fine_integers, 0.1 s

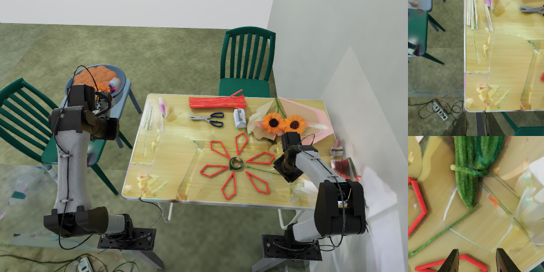R 276 -307 73, 19 -10 -98, -76 -65 -8, 39. L 274 339 331, 48 -3 -87, -1 -100 2, 21. Camera -185 1 985, 57 3 -82, 5 -100 -1
27555,-30699,7314,28172,-13164,3428,3868,27443,33943,33115,30171,-56,7803,2114

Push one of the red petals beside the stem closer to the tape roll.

25246,-27795,7713,28901,-13125,3124,3052,27432,33935,33129,30165,-65,7827,2186
